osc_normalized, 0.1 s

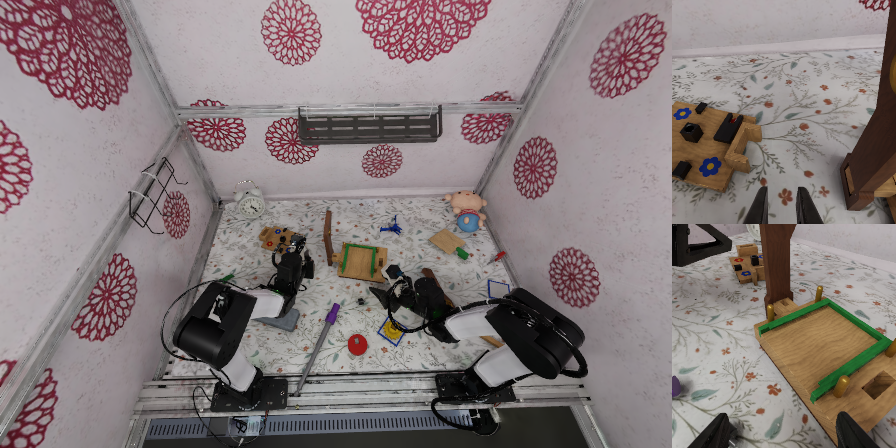R 285 -74 94, 66 66 -34, 71 -71 0, 60. L 397 168 109, 91 -17 -39, -17 -98 2, 17. Camera -133 65 891, 64 -1 -77, -3 -100 -1

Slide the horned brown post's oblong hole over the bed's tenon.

[0.000, 0.000, 0.000, 0.000, 0.000, 0.000, -0.24, 0.020, 0.048, -0.029, -0.016, 0.040, -0.031, 1.00]
